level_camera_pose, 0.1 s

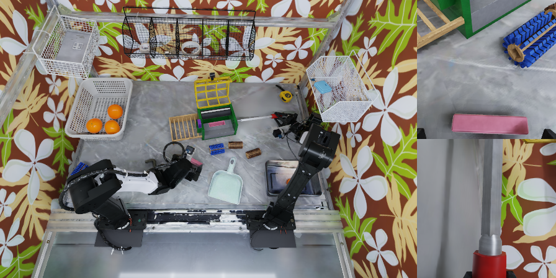R 358 913 649, -66 20 72, -5 -97 23, 24. L -55 929 405, 39 59 71, 87 1 -49, 89. Camera 981, 2 87 49, 100 -2 0
R590728412434520572495403523024 L486732351539559571587501451089

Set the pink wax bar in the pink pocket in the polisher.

R590728412434520572495403523018 L489734353542558570586500448090
